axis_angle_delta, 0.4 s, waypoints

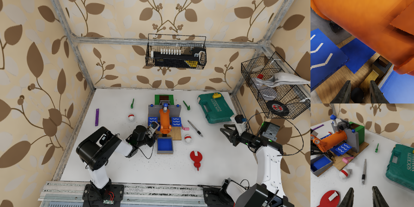R 272 -302 215, 70 59 -41, 65 -76 0, 30. L 322 50 43, 62 -61 -49, -70 -71 0, 32. Camera -128 51 879, 64 1 -77, 3 -100 1

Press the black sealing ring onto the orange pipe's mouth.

right position: 0.0 0.0 0.0; rotation: -0.37 0.86 -0.34 0.1; gripper: 2.9
left position: -2.3 3.3 1.1; rotation: 0.57 0.57 0.59 3.7; gripper: 3.3
